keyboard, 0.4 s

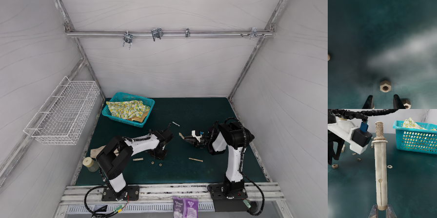R 151 824 433, -99 10 14, 14 -7 99, 10. L -32 855 319, -1 100 0, 91 1 -41, 23. Camera 882, 0 76 65, 100 -1 0

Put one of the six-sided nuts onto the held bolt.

R> x10 L> f7
